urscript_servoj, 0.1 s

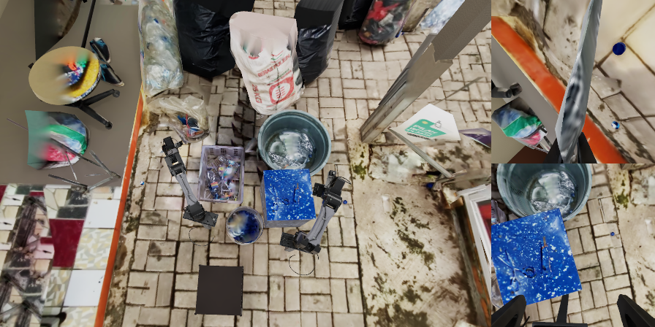R joints -12 76 99 -85 -5 -13, 271 -349 305, 48 1 -88, 3 -100 1, 92. L joints 41 161 108 -1 -18 84, 420 746 -155, 23 60 -77, -54 -58 -61, 14. Camera -233 -45 1748, 35 9 -93, 26 -97 0
servoj([-0.2166, 1.3185, 1.7231, -1.4776, -0.0952, -0.2190]) # right
rq_move(0) # right
servoj([0.7196, 2.8126, 1.8920, -0.0088, -0.3059, 1.4645]) # left
rq_move(217) # left

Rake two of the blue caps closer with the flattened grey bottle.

servoj([0.7307, 2.8457, 1.8936, -0.0001, -0.3146, 1.4679]) # left
rq_move(255) # left
